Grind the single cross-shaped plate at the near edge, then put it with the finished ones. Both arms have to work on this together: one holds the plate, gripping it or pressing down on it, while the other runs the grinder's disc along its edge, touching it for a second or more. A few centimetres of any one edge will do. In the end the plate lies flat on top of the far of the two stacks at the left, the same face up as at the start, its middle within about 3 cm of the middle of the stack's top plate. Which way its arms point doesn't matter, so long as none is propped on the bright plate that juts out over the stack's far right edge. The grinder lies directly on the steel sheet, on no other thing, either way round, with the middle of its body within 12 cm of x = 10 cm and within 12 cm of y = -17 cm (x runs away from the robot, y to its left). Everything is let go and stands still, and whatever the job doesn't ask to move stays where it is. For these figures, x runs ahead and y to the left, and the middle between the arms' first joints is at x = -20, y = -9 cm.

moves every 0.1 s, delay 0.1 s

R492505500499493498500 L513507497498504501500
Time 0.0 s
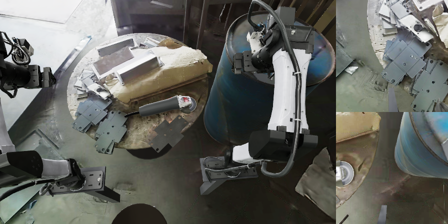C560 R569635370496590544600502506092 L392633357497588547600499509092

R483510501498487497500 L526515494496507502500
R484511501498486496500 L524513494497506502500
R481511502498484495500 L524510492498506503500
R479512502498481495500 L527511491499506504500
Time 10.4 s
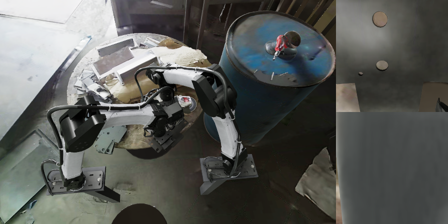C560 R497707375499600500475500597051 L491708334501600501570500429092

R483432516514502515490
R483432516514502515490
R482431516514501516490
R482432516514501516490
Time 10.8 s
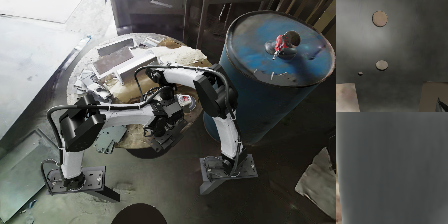C560 R497706375498600502475498597051 L491708334501600501570500429092

R482432516514501515490
R482432516514501515490
R482433516514502515490
R482433516514501515490
R482433516514501515490
R482433516514501515490
R482433516514501515490
R482433516514501516490
R482433516514501516490
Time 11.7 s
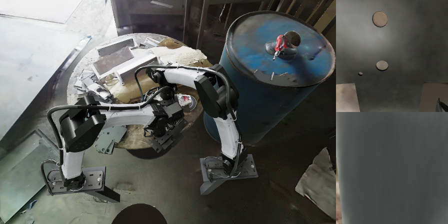C560 R497704375497600504475496597051 L491708334501600501570500429092

R483439514512501514490
R485448513511501512490
R486453511509501511490
R487454511509501511490
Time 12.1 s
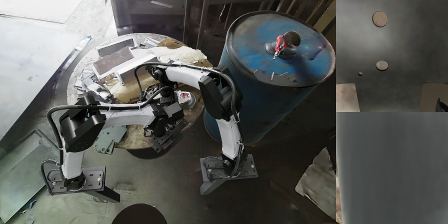C560 R496700377494600506476492597051 L491708334501600501570500429092

R487454511509501511490
R486454512510501512490
R486454512510501512490
R486454512510501512490
R486454512510501512490 L499502500
R486454512510501512490 L499504499499500501500
R486454512510501512490 L498506499
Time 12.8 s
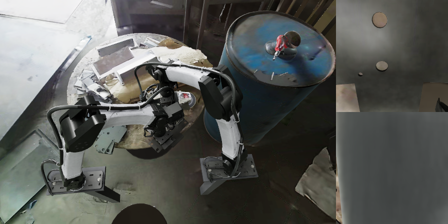C560 R496700376495600506476493597051 L491708334501600501570500428092

R486454512510501512490 L497507498
R487456511509501511490 L497506498499500502500
R489462509508500509490 L496507498
R492474506505500507490 L496508497498500503500
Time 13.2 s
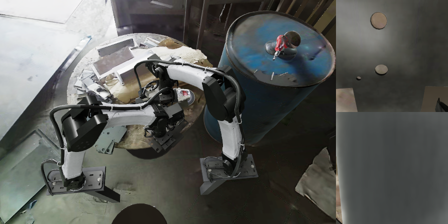C560 R494692379489599512477485596051 L490710334500600501570501428092

R496485502503500504490 L496508498498500503500
R497490501501500503490 L496507498
R498490501501500503490 L496506498
R497490501502500503490 L500500500500500500500
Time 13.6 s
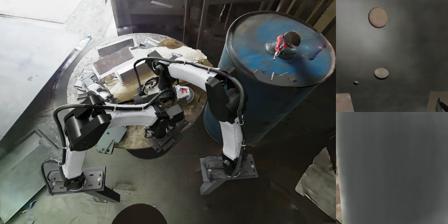C560 R493691379487598513477484596051 L490712333498600500570501428092

R497490501502500503490
R498490501502500503490 L500499500
R498490501502500503490 L500498500
R498490501502500503490 L500497499
R498490501502500503490 L500497500
R499482501497504507490 L500497500500500500460
R501474501493507512490 L500497500500500500460
R500467501490510516490 L500497500500500500460
R501463506490512518490 L500497500500500500460
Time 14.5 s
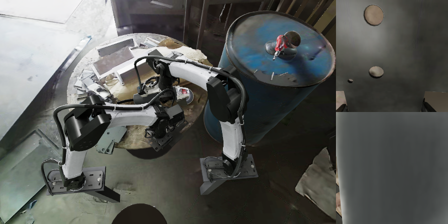C560 R494688377482598507482490598051 L490712333498600500570501428065

R500465509490514518490 L501498500500500499460
R498469508490514519490 L502498500500500499460
R497475506492516518490 L501499499
R496478505495517517490 L500500499
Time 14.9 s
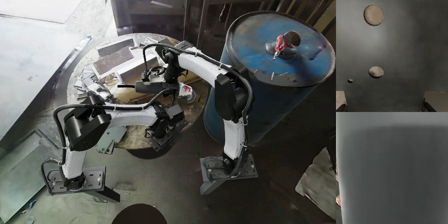C560 R496681381471595505500495600051 L490712333498600500570501428065

R495479505497519517490
R498483503496520516490
R502490500493520515490
R503495502493521514490
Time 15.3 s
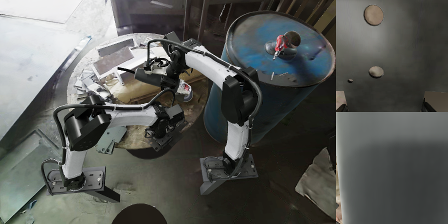C560 R495674386460590516520491598051 L490712333498600500570501428065

R502496505494521514490
R502494506495522514490
R502492507496521514490
R503490508497522514490
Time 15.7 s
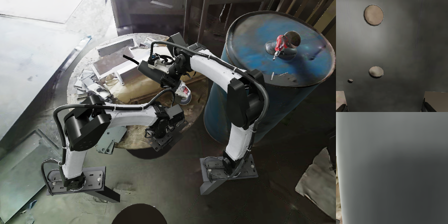C560 R495674388455586524542496591051 L490712333498600500570501428065

R504490510497522514490
R505490512498522513490
R505491513498523513490
R506491514499523513490
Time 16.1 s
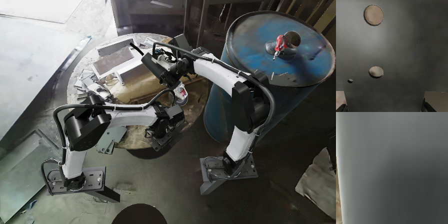C560 R496672391453581534561502580051 L490712333498600500570501428065

R506492514500523513490
R507492514500523512490
R507496511501518509490
R506499508501512507490
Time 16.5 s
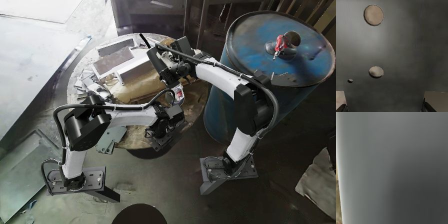C560 R497672394454577543576509565051 L490712333498600500570501428065

R505501506502508505490
R504501505503505504490
R504499506504504503490
R503495506504503503490
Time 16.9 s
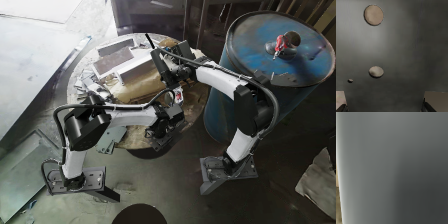C560 R498675394455578544579512560051 L490712333498600500570501428065

R503491507505502503490
R502489508505502503490
R502489508505502503490
R502490507505502503490
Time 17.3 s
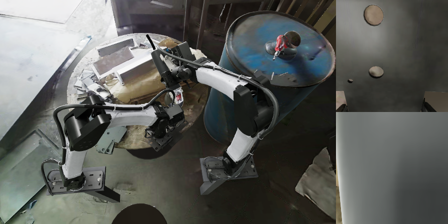C560 R498675394455578544579512560051 L490712333498600500570501428065

R502490507505501503490
R502490508505501502490
R502490507505501502490
R503492507506502502490
R505495507506502502490
R505496507505502502490
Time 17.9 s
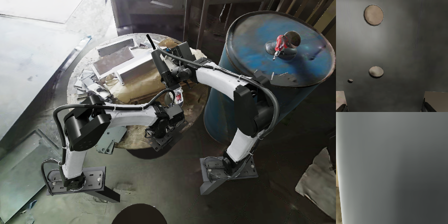C560 R498675394455577545580512559051 L490712333498600500570501428065

R506498507505502502490
R507499508505502502490
R507498508505502501490
R508498507505503501490
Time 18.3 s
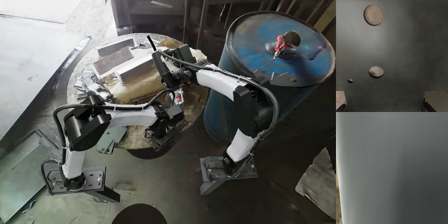C560 R499678393455577545580512559051 L490712333498600500570501428065

R508498508505503502490
R507497508505502502490
R508498508505502501490
R508498508505503501490
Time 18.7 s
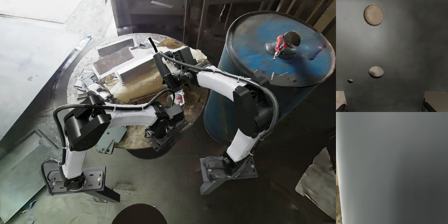C560 R500680393456577546580511558051 L490712333498600500570501428065

R507497508506502502490
R508498508506502502490
R508499508505503501490
R507498508505503501490
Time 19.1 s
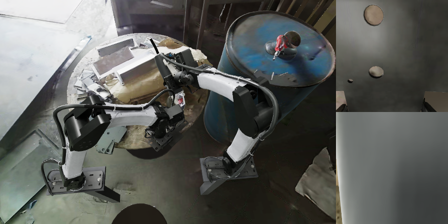C560 R501682393456577547581511558051 L490712333498600500570501428065

R507498507505502501490
R507499507505502501490
R506498507505502501490
R506499507505502502490
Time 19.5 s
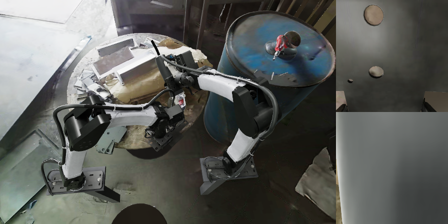C560 R502683392457577547581511557051 L490712333498600500570501428065

R506500507505502502490
R506499507505502501490
R506500506504501501490
R506500507505501501490
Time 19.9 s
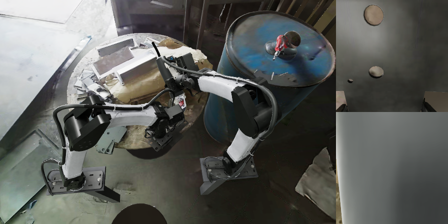C560 R502685392457577547581511557051 L490712333498600500570501428065

R505499507505501502490
R506501507505501502490
R506502506504501501490
R505501505504501501490
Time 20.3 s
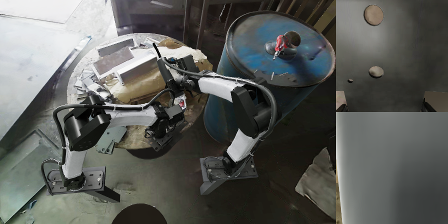C560 R503687392457576548582511557051 L490712333498600500570501428065

R505501505504501501490
R505504505504501501490
R505505505503501501490
R500500500500500500490
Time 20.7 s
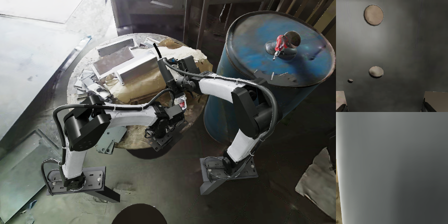C560 R503687392456576549582511557051 L490712333498600500570501428065

hold
hold
R500498504
R500497505
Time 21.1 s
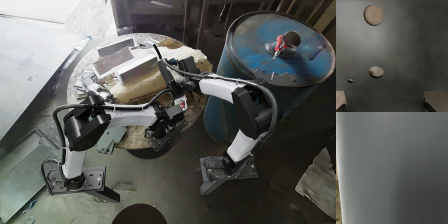C560 R504687391457577548582511557051 L490712333498600500569501428065

R501500503
R503503501
R505504498
R506506496
R508506494
R509507493
R510508492
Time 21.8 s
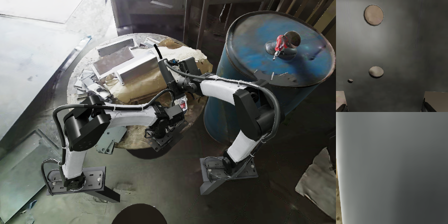C560 R505687390456575549582511557051 L490712333498600500569501428065

R510508493
R510508493
R510508493
R510509493
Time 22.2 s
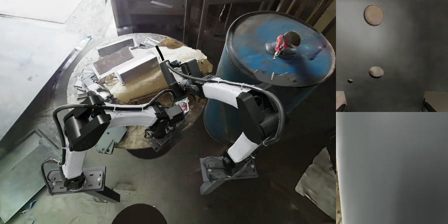C560 R506687388457575549582511556051 L490712333498600500569501427065

R510508493
R510509493
R510509493
R510509493
